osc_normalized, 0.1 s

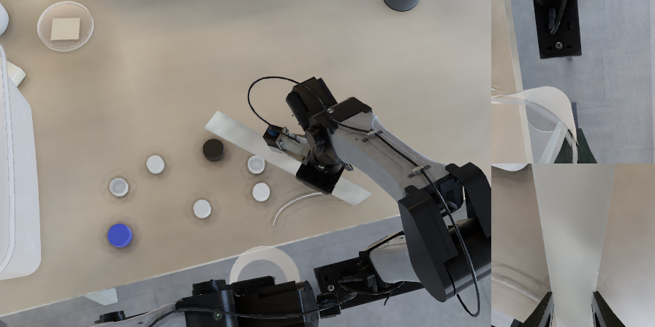R 199 -181 19, -4 0 -100, 73 -69 -3, 38. L -16 -32 117, -3 -34 -94, -100 9 0, 5. Camera -13 14 978, 27 -7 -96, -25 -97 0

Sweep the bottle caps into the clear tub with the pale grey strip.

[-0.039, 0.028, 0.001, 0.004, -0.001, 0.063, 1.00, 0.002, 0.005, -0.149, -0.002, -0.018, 0.004, 1.00]
